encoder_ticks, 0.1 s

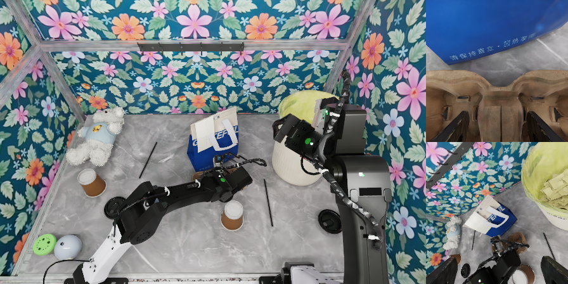R joints 0 67 102 -67 -14 33, 293 -261 417, 81 23 -54, -13 -82 -55, 91. L joints -58 135 108 -43 -36 -58, 362 -85 39, 64 9 -76, 11 -99 -2, 65. Camera -113 -57 895, 62 -1 -78, -1 -100 0
2051,2808,3209,1286,1890,2422,91,1388,3586,3279,1561,1636,1390,65

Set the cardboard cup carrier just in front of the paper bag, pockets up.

2051,2808,3209,1286,1890,2422,91,1388,3583,3284,1564,1643,1389,65
